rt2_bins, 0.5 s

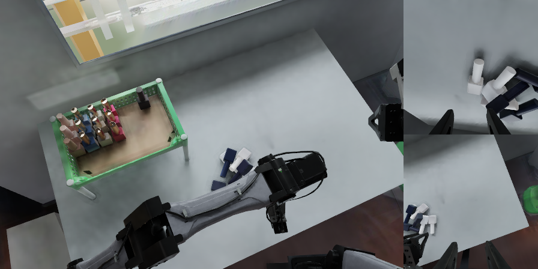R 282 -355 321, 48 2 -88, 0 -100 -2, 35. L 219 -160 97, 27 -14 -95, -9 98 -17, 40. Camera 31 23 878, 39 -2 -92, -5 -100 0

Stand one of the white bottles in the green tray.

0 128 128 128 128 128 128 155 129 125 124 130 128 122 146
